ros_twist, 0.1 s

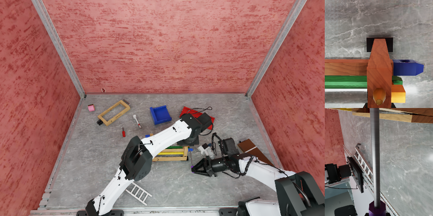R 180 -110 89, -3 88 -47, -1 -47 -88, 13. L 321 -79 96, 25 0 -97, 1 -100 0, 16. Camera -101 51 885, 63 -2 -77, -1 -100 1

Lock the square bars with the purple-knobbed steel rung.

right_twist: {linear: {x: 0.030, y: -0.002, z: -0.004}, angular: {x: 0.19, y: 0.01, z: 0.03}}
right_gripper: {position: 0.000}
left_twist: {linear: {x: 0.005, y: 0.002, z: -0.001}, angular: {x: 0.00, y: 0.00, z: 0.00}}
left_gripper: {position: 0.000}
